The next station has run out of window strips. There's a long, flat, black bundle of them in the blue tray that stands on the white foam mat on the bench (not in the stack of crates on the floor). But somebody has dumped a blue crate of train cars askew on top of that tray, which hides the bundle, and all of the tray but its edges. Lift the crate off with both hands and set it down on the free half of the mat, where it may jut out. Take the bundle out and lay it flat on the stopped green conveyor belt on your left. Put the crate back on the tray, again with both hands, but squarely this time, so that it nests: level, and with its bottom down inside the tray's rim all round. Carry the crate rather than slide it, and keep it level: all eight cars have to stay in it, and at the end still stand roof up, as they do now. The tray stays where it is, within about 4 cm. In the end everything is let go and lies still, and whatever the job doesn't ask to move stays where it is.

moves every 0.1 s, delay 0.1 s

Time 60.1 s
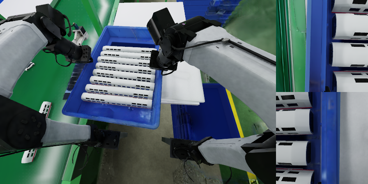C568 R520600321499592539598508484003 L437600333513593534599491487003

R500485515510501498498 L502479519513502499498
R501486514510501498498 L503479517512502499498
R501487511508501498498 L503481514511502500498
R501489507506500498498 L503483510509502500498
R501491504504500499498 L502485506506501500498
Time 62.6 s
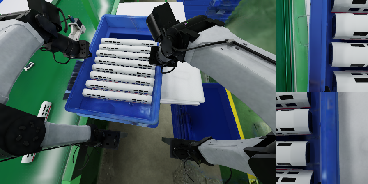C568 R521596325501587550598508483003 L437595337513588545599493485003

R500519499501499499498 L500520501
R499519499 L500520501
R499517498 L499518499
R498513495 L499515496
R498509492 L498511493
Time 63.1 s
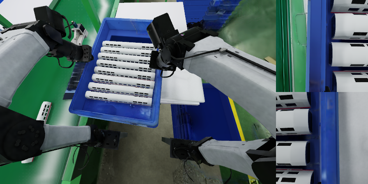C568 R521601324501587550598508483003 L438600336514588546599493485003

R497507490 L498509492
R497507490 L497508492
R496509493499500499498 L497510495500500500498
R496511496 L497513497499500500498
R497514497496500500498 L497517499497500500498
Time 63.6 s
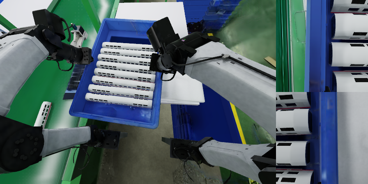C568 R521601322501586551598508483003 L438599334514587547599493485003

R497517498494499500498 L497519499495500500498
R497521499494499500498 L498523500494500500498
R497524500493499501498 L498526502493500501498
R497527501493499501498 L498530502493500500498
R497528501494499500498 L497530502494500500498
R496527501495499500498 L497528501495500501498
R497527501496499500498 L497528501496500500498
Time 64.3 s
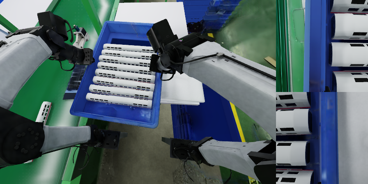C568 R521604323501587549598508483003 L438602335514588545598493484003

R497528500496499500498 L498530500496500500498
R498529499496499500498 L498533499496500500498
R498528499495499500498 L499532499496500500498
R498525499496499500498 L499528499496500500498
R498521499496499500498 L498524499496500500498
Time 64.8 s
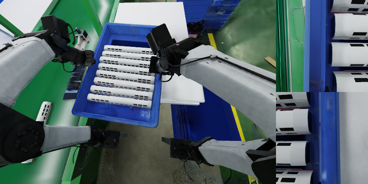C568 R521607323502588548598508483003 L438605335513588545599493484003

R498519498496499500498 L498523499496500500498
R498518498496499500498 L499523498496500500498
R498518498496499500498 L499523498496500500498
R498518498496499501498 L498521498496500500498
R497513498497499501498 L498514498497500500498
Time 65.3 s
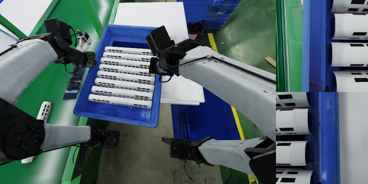C568 R521610323503588547598506482003 L438609336514589544598492484003

R497508498 L497507498
R497503498 L497502497
R497503498 L498501497
R497503498 L498502497
R497503498 L498502497
R498502499 L498501498
R498502499 L498501498
R498502499 L498501498
R498502499 L498501498
R498502499 L498501498
R498502499 L498501498
R498502499 L498501498
R498502499 L498501498
R498502499 L499501498
R498502499 L499501498
R498502499 L499501498
R499501499499499501540 L499500498499499501540
R499499499499499501540 L499499498499499501540
R503490500500503501540 L498492497498497500540
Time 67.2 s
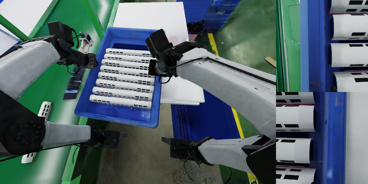C568 R519612322499589545599507488029 L438610336515589544598493481028

R512481504501508500540 L498486495496495498540
R519467504502510500540 L494475494496494497540
R524454505503510500527 L491470490494494497526
R532449503504511500511 L486470488493494496510
R539447500504511499500 L481473486492494495500
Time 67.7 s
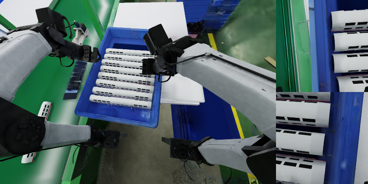C568 R517605322495590544600508494094 L435597341512586550598499478093

R542453498504511499500 L482482484491494494500
R541459496503511499500 L485491484490495493500
R533472496502511499500 L494506484488495492500
R525479498502511499500 L501516485487496491500
R520484500502511500500 L505521486487496491500
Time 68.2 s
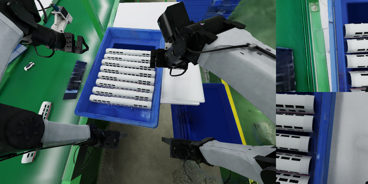C568 R525595321497589545600507494094 L427586340511585552598501479093

R518484502503511500500 L505519488489495492500
R518483503503511501500 L504516490490494492500
R518483503504512501500 L503515491491494493500
R516485503504511501500 L502513492492494493500
R512490501503509500500 L501508494494494495500
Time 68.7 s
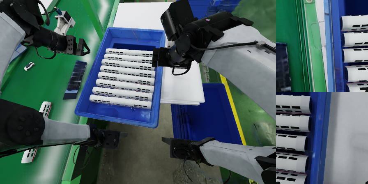C568 R527593321498589546599507491094 L428589339513587547598496479093

R507495501501506500500 L501504496497496497500
R504499501500504500500 L501501498499497498500
R502501501
R501502501
hold
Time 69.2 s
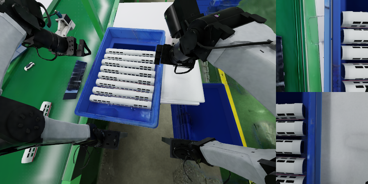C568 R530591321500588548599508485094 L428590337515588544598492484093

hold
R499502501
R499502501
hold
hold
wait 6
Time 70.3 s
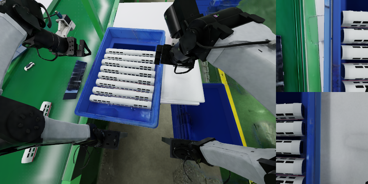C568 R530591321501588547598508484094 L428591337515589544598491484093

hold
hold
hold
hold
hold
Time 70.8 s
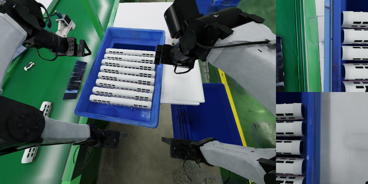C568 R530591321501588547598508484094 L428591337515589544598491484093

hold
hold
hold
hold
hold
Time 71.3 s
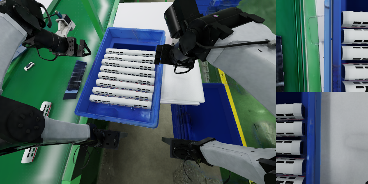C568 R530591321501588547598508484094 L428591337515589544598491484093

done
